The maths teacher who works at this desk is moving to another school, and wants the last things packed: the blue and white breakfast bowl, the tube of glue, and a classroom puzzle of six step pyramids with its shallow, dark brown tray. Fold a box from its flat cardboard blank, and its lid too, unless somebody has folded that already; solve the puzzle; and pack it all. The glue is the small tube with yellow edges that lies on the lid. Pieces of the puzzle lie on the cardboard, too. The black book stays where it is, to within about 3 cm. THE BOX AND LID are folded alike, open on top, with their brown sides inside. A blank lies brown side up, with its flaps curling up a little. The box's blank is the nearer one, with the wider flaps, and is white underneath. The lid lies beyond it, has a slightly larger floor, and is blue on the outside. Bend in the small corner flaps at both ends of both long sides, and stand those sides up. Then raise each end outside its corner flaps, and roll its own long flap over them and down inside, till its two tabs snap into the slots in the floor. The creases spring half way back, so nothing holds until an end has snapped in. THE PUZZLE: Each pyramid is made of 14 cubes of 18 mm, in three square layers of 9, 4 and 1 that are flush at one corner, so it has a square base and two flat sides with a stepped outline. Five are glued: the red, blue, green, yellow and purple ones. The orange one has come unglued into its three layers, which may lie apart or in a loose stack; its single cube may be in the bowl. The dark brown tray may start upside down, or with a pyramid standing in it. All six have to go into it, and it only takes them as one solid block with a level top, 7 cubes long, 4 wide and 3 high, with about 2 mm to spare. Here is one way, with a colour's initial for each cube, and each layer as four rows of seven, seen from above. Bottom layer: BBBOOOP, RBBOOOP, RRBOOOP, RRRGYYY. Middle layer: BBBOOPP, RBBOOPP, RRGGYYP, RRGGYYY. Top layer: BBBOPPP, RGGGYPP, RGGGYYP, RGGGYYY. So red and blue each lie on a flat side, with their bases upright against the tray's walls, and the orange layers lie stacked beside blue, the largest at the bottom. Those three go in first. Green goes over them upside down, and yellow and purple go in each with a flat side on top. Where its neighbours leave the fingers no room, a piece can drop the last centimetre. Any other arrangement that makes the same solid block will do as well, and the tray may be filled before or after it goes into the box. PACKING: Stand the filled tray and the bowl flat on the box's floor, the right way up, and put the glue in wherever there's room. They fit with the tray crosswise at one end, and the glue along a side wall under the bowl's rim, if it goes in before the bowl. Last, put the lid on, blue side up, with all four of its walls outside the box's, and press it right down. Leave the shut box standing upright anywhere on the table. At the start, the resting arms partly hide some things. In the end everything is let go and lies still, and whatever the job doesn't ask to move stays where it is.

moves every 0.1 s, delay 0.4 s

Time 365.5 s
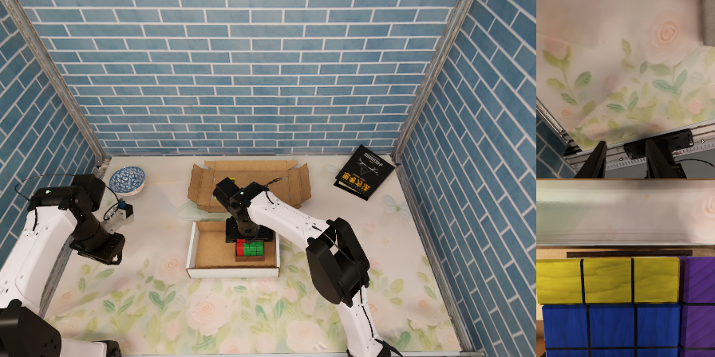C550 R485706364500598519600500504081 L401684336500600500595500469036

R500511503
R499512503
R500514502
R499513500502499499490
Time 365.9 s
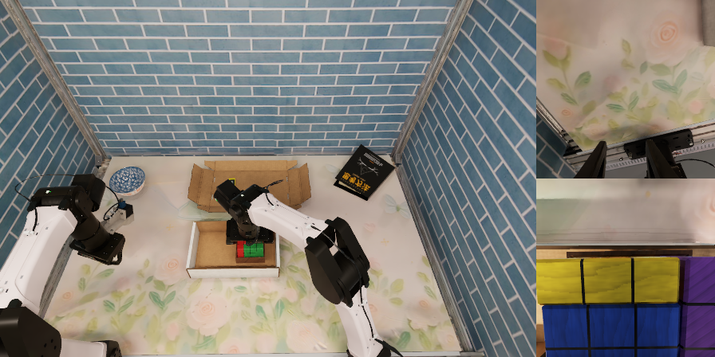C550 R486709364500598519600499504081 L401684336500600500595500469036

R498512499503499500490
R497511499506500500490
R496507500508501502490
R494503500510500503490
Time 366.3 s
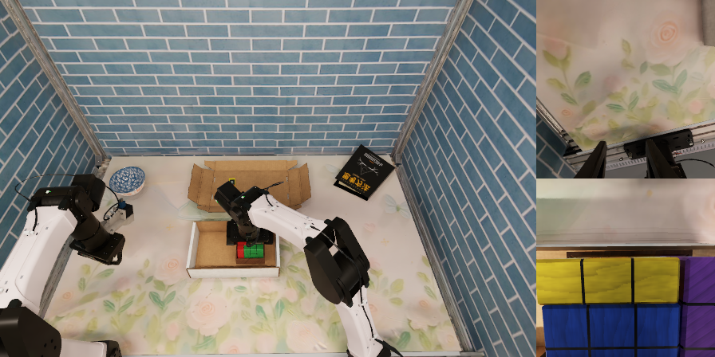C550 R486711364500598520600500504081 L401684336500600500595500469036

R492498501511501504490
R491494503511501504490
R492494505510501504490
R493497504509501504490
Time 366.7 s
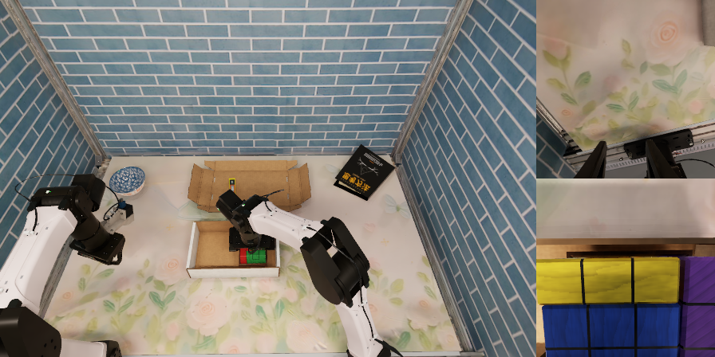C550 R488717363502598522600497505081 L401684336500600500595500469036

R494497504508501503490
R494498503507501503490
R493498504507501503490
R494497504507501503490
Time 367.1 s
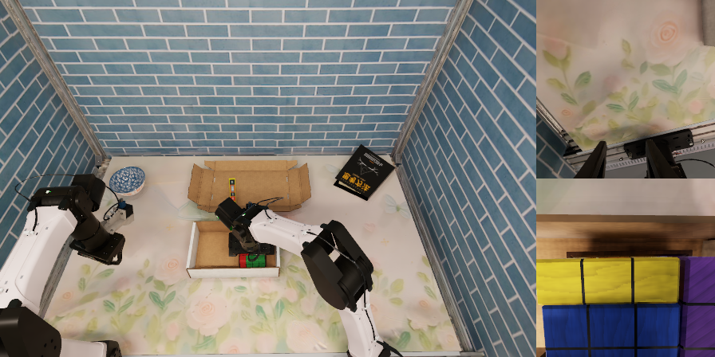C550 R487719362501596528600498505081 L401684336500600500595500469036

R494497503507502503490
R495500503506501503490
R495499502505501503490
R495498502504501503490
